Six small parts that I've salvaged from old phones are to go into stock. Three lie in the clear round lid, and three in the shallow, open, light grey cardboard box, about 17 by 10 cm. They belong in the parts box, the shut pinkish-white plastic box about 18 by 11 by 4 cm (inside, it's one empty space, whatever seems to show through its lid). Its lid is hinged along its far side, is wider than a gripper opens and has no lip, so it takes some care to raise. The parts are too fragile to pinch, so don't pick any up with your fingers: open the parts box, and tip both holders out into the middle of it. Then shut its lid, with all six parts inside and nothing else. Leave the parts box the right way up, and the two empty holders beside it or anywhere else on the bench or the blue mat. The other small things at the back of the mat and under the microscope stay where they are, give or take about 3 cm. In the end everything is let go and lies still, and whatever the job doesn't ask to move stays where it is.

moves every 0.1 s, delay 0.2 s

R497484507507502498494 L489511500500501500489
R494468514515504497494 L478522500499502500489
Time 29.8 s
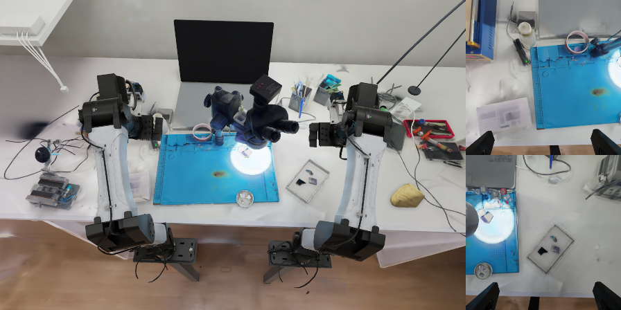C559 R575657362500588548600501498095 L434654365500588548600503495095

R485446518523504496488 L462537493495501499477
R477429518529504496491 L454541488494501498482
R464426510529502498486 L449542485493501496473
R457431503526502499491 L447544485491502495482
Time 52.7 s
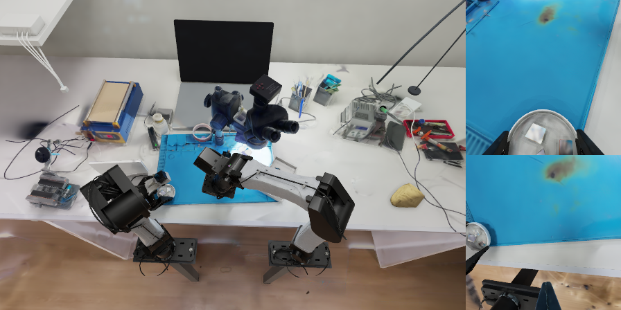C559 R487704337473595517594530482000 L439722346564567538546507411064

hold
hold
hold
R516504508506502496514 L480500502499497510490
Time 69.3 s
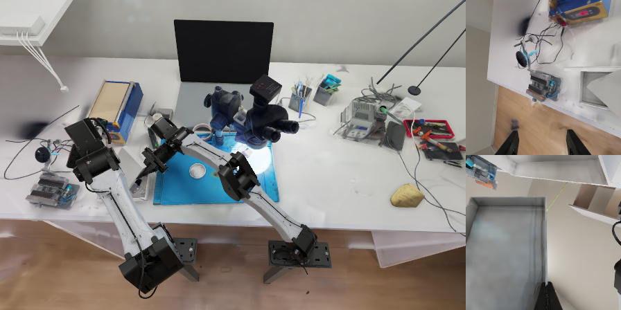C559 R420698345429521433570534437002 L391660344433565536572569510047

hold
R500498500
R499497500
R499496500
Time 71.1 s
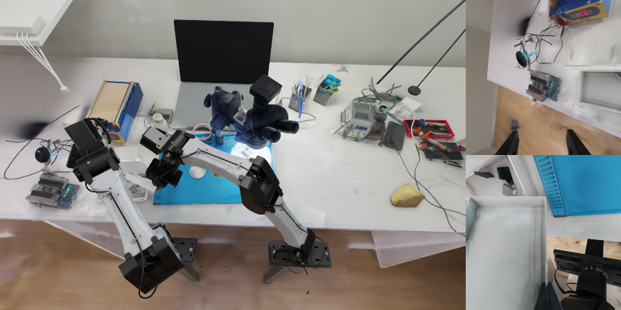C559 R445699336459590487589537472002 L391660344433565536572569509047

R584507526538507477499 L513512508483511510500
R581506527537508480499 L524524516475519515500
R579505526536508481499 L529534518469523517500
R579505526533508483499 L531538519467525521500
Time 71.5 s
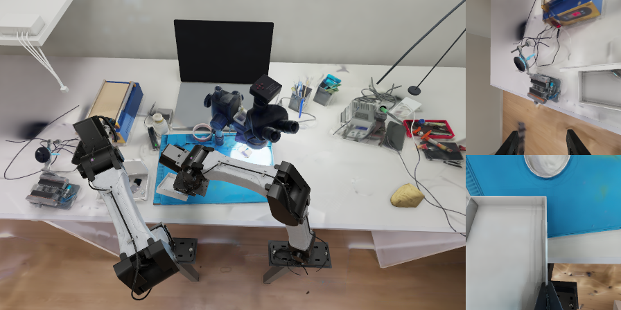C559 R474704337483597515595520478002 L396663348434565537568573493047

R578504528532509484499 L530536520467526523500
R578503531529509486499 L530535518469525524500
R579502534528510487499 L529534518471525524500
R580501538526511488499 L523528513477520521500
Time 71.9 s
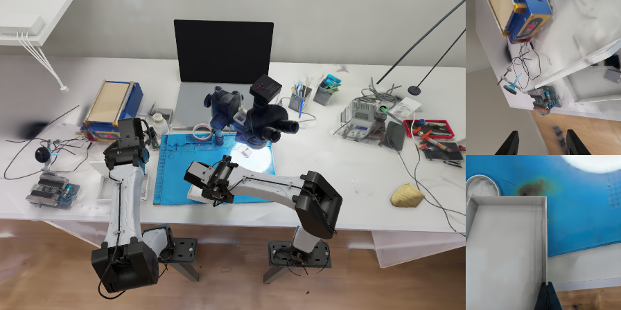C559 R499709339500593538597510477002 L410676356435566537544573448047

R579499538524512488499 L517523509482516518500
R578498537522512488499 L506511503490508513500
R578497535520512488499 L499504500495503509500
R580497532518512489499 L494500498498500506500
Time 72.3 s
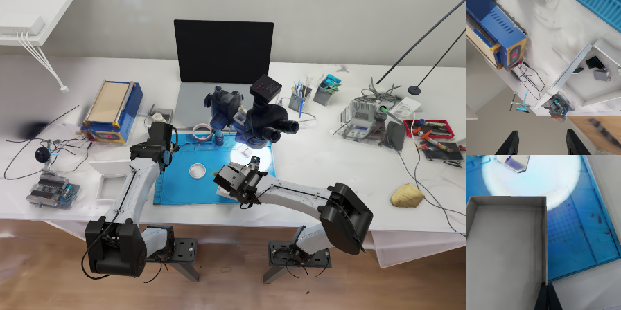C559 R524713346513585551594505467002 L420685361433563539519565427047

R580497529517511489499 L494500497498499505500
R580497524516511489499 L495501496498499504500
R580498519514511489499 L495502496497499504500
R581499511513512488499 L496502496498499503500
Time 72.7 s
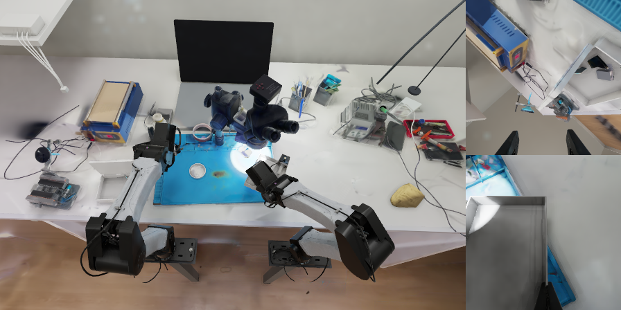C559 R550716352526578557588505453002 L419684362432561539517566427047

R581501505512512488499 L497502497
R570500499511511489499 L498501498
R560496498512510490499
R535497504511505492499
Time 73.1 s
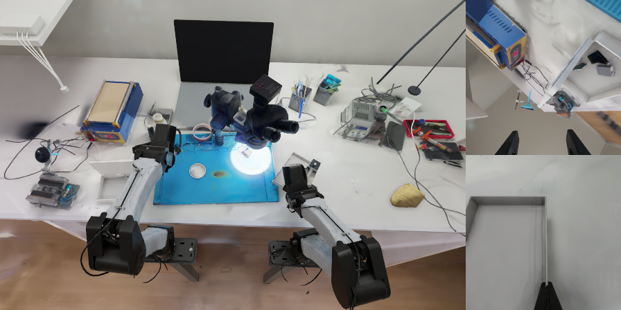C559 R578720349543570556578502438002 L418685361430560538515565425047

R518500509509501494499
R506507510506500496499
R504511508504500497499
R504510506504502497499
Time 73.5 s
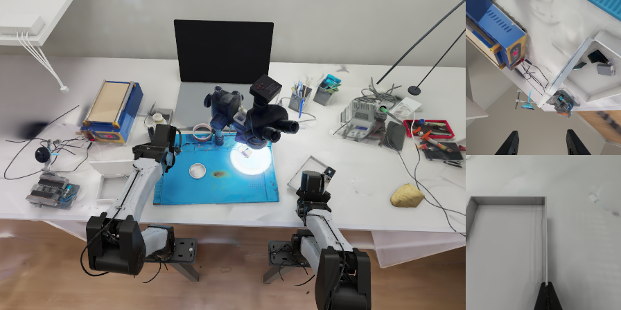C559 R586722348548565559576502436002 L418685361430560538515565425047

R505506506505502497499
R505501506506503497499
R506502504504503497499
R505500502503503498499
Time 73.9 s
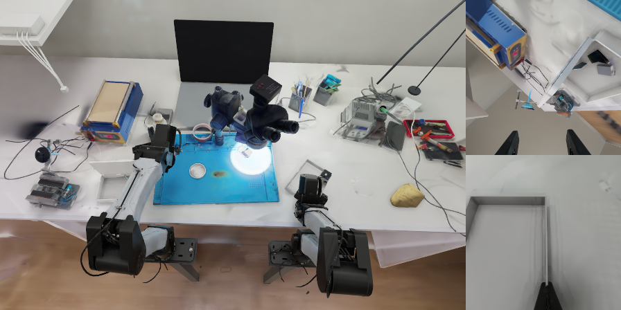C559 R585729348547566558577500437002 L418685361430560538515565425047

R505499501502503498499
R505499499502503498499
R505499499501503498499
R505498499501503498499
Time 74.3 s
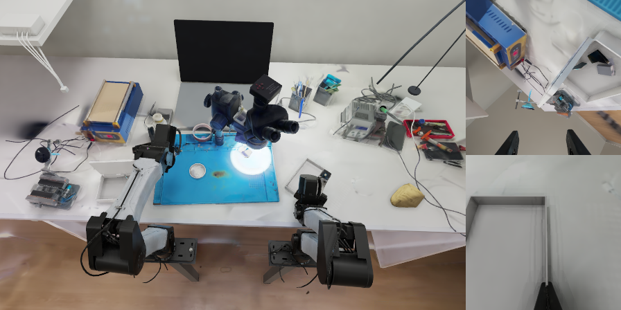C559 R585729349547565559577501437002 L418685361430560538515565425047

R505498499501503498499
R505498499501503498499
R505498499501503498499
R504498499501503498499
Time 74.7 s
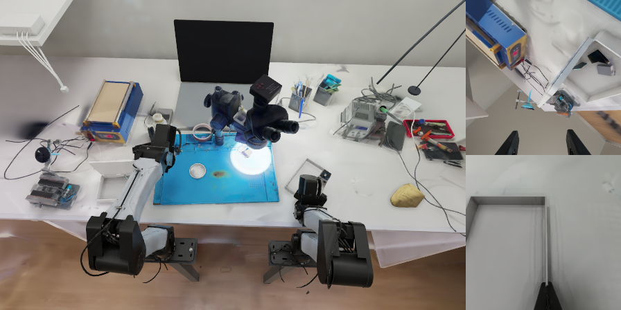C559 R585729349547565559577501437002 L418685361430560538515565425047

R503498499
R502499500
hold
hold
